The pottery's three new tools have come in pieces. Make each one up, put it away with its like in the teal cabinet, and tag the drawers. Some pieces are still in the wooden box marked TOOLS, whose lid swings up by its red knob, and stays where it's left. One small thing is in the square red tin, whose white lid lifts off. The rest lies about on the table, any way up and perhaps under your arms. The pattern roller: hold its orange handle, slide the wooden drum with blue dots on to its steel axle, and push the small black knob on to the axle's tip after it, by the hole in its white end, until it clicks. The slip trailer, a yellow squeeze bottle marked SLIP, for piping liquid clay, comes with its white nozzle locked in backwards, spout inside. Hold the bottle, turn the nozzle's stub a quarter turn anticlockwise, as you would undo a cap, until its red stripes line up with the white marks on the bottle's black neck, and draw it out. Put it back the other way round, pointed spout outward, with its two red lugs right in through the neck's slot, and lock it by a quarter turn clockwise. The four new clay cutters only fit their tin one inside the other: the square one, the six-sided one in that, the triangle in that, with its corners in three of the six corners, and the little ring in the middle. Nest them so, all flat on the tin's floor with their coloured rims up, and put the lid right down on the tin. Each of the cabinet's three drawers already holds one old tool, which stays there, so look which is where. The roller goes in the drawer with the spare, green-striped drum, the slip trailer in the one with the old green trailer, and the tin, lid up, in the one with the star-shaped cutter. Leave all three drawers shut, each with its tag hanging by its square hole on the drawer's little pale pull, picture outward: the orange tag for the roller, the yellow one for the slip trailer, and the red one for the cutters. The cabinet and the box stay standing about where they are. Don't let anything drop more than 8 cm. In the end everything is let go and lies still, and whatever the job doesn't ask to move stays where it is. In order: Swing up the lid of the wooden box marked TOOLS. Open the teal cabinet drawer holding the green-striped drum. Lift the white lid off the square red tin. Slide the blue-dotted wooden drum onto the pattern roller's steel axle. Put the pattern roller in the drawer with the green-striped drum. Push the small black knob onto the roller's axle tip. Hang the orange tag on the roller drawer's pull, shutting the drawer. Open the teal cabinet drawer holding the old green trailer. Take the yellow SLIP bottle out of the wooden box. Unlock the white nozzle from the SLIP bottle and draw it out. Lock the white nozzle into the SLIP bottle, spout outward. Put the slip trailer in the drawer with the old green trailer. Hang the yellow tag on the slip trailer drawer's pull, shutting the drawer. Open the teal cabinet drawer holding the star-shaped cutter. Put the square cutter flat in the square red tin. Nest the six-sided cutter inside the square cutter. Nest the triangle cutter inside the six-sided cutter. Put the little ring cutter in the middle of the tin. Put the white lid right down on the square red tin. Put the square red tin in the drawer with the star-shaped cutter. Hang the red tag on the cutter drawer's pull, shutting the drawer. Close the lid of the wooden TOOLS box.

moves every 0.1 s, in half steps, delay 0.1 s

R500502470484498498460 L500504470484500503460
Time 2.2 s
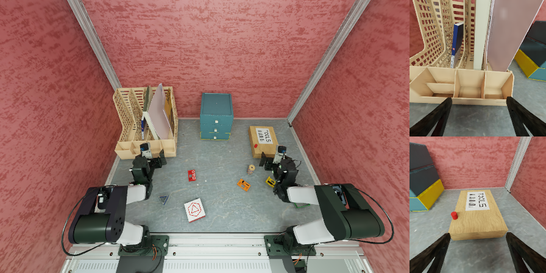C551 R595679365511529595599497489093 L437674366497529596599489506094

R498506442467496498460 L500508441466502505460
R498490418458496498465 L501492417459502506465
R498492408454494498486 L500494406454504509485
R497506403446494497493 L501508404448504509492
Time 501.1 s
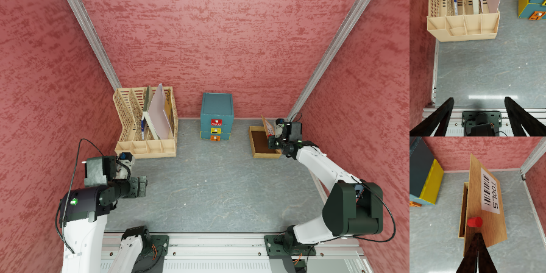C551 R592667377502571570600499498000 L437644310501586551600499500087

R457556512511508500500
R467568509506508500500
R473572505506508500500
R483560505506508500500
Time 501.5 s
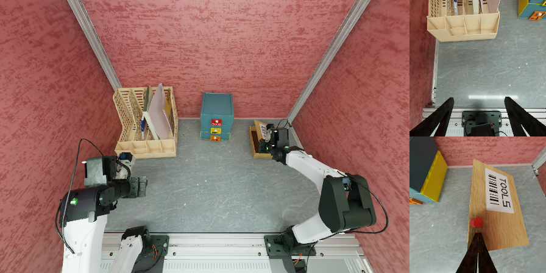C551 R584677378501571571600499499000 L437644310501586551600499500087

R490550503507508498500
R496548501505508498500
R496552494503506499500
R498538493501506498500
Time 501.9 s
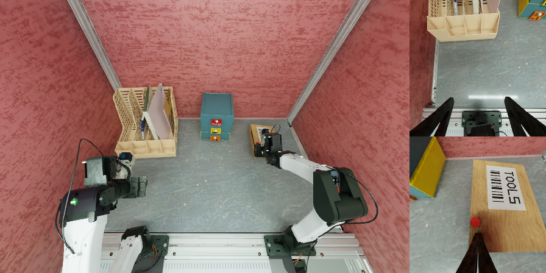C551 R582686378501571570600500499000 L437644310501586551600499500087

R502522494501506498500
R503508497505506498500
R503508497503506499500
R503488480499506497500
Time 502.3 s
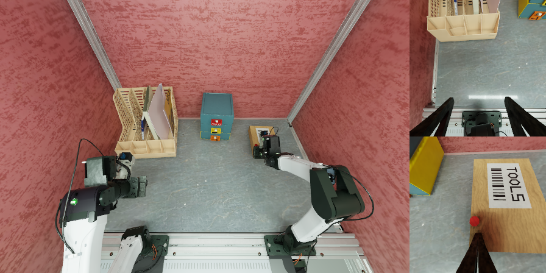C551 R581688377501572570600500499000 L437644310501586551600499500087

R506468462495508496500
R505438457499506497500
R504410461504506499500
R503430474506504500500
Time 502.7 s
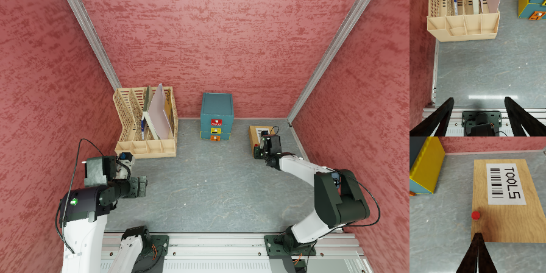C551 R581684374502572569600499498000 L437644310501586551600499500087

R504460482
R504486489
R503490492
R503486497
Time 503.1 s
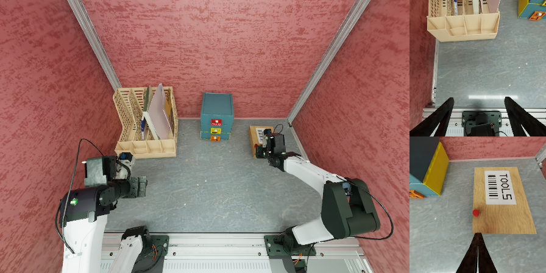C551 R581678372502571570600500498000 L437644310501586551600499500087

R503486497
R503484499
R502484501
R502488501
